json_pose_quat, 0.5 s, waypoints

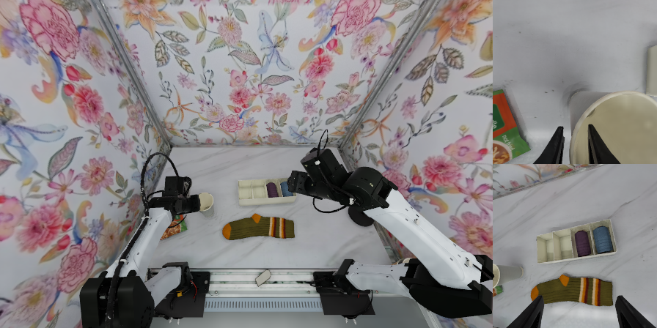R 261 -122 306, 61 18 -77, -6 -96 -27, 70. L 277 286 110, 46 -16 -88, 9 -97 22, 24. Camera -60 60 797, 64 0 -77, 0 -100 0
{"right": {"position": [0.261, -0.122, 0.306], "rotation": [0.121, -0.939, 0.072, -0.313], "gripper": 0.070}, "left": {"position": [0.277, 0.286, 0.110], "rotation": [0.099, 0.966, 0.072, 0.228], "gripper": 0.024}}

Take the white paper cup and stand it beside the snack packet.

{"right": {"position": [0.262, -0.121, 0.306], "rotation": [0.121, -0.940, 0.069, -0.310]}, "left": {"position": [0.259, 0.291, 0.199], "rotation": [0.097, 0.968, 0.070, 0.220], "gripper": 0.070}}
